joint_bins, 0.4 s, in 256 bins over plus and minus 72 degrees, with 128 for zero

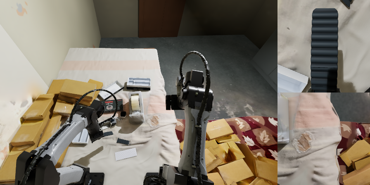R joints -12 77 99 -83 -5 -12, 276 -256 310, 49 -1 -87, 0 -100 2, 93. L joints -16 75 58 -73 0 44, 195 152 113, -1 0 -100, -87 -49 1, 23. Camera -94 -64 849, 63 -1 -78, 0 -100 1

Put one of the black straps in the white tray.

128 128 128 128 128 128 255 162 144 137 135 128 91 50
